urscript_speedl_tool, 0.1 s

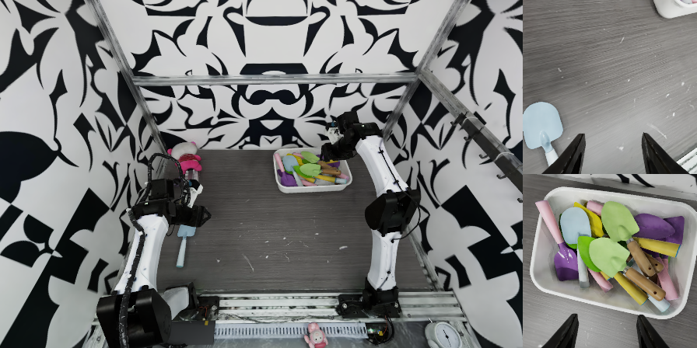R 272 676 621, -18 90 40, 97 9 23, 55. L -212 719 382, 39 82 42, 91 -27 -31, 55. Camera 895, 0 78 62, 100 0 0

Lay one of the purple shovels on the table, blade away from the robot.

speedl(in_tool([0.000, 0.000, 0.000, 0.00, 0.00, 0.00]), a=5) # right
rq_move(107) # right
speedl(in_tool([-0.053, -0.029, 0.003, 0.11, -0.12, -0.08]), a=5) # left
rq_move(107) # left
